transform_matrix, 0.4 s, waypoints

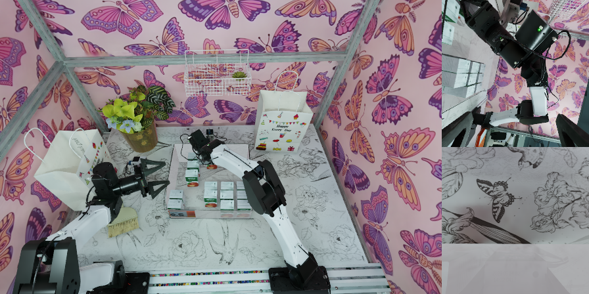R 485 -12 76, 57 -6 -82, -4 -100 4, 49. L 300 148 236, 38 -92 -8, 17 -2 98, 92. Camera -133 -40 919, 62 -1 -78, -3 -100 -1
right matrix: 0.824 -0.041 0.566 0.485 -0.010 -0.998 -0.057 -0.012 0.567 0.042 -0.823 0.076; gripper: 0.049
left matrix: 0.908 0.173 0.383 0.300 0.392 -0.019 -0.920 0.148 -0.152 0.985 -0.085 0.236; gripper: 0.092

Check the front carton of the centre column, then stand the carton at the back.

right matrix: 0.828 -0.033 0.559 0.484 0.002 -0.998 -0.062 -0.013 0.560 0.053 -0.827 0.077; gripper: 0.063
